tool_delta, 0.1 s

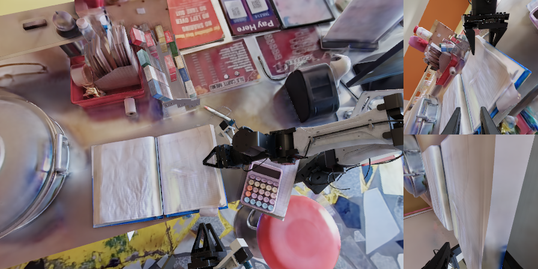R 26 695 123, -77 63 -11, 63 78 8, 54. L 5 636 -66, -13 24 96, 60 79 -12, 25. Camera 910, -1 95 30, 100 1 0

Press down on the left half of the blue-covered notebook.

R500503502499500500501 L417448518476466463489
